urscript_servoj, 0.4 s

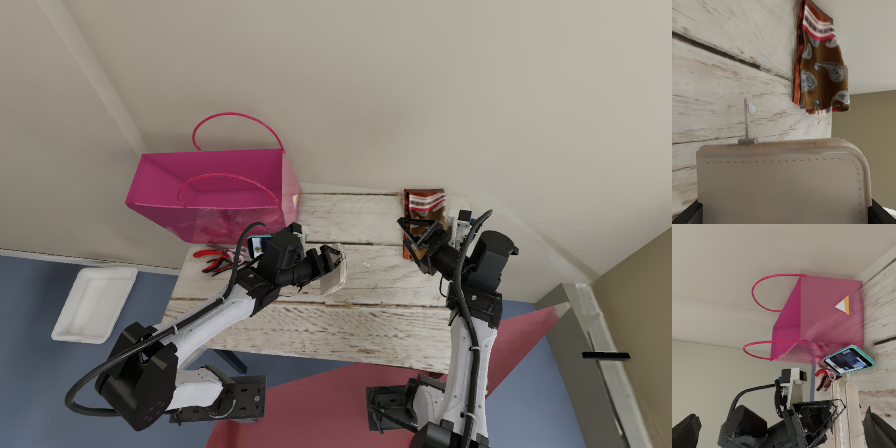R joints -25 57 49 -13 -63 58, 301 -184 310, 70 70 -16, 6 -28 -96, 92. L joints -38 77 45 -3 17 -57, 305 -17 157, 51 -67 -54, 2 -62 78, 81. Camera -108 -47 944, 56 2 -83, 4 -100 0
servoj([-0.4380, 0.9979, 0.8571, -0.2299, -1.1033, 1.0051]) # right
rq_move(0) # right
servoj([-0.6573, 1.3458, 0.7827, -0.0479, 0.3014, -0.9993]) # left
rq_move(30) # left

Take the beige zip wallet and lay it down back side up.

servoj([-0.4443, 1.0148, 0.9599, -0.3472, -0.9722, 0.9719]) # right
servoj([-0.7048, 1.4845, 1.0220, -0.2925, 0.1428, -0.6475]) # left
rq_move(58) # left
